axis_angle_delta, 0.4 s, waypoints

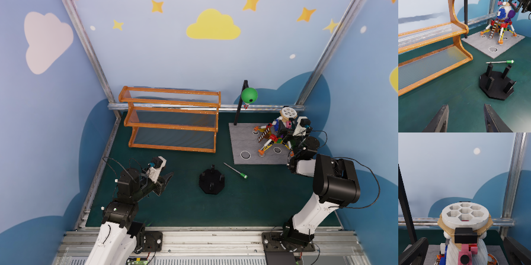R 472 -386 231, 99 0 12, 0 -100 1, 92. L 222 187 199, 73 -59 -34, -63 -78 0, 44. Camera -138 74 882, 64 -2 -77, 0 -100 2

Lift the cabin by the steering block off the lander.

right position: 0.3 -0.1 0.5; rotation: 0.70 -0.63 -0.32 1.6; gripper: 9.3
